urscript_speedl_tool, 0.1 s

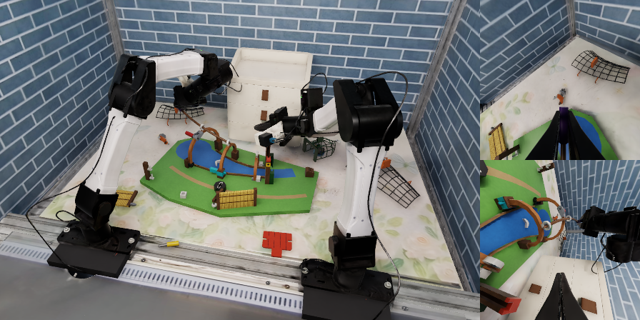R 59 544 859, -84 32 44, -23 -94 24, 0. L -204 534 986, -61 63 48, 74 24 62, 12. Camera 704, 0 62 79, 100 0 0

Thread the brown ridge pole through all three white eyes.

speedl(in_tool([0.000, 0.000, 0.000, 0.00, 0.00, 0.00]), a=5) # right
rq_move(255) # right
speedl(in_tool([-0.018, -0.002, -0.016, 0.04, -0.01, -0.04]), a=5) # left
rq_move(255) # left
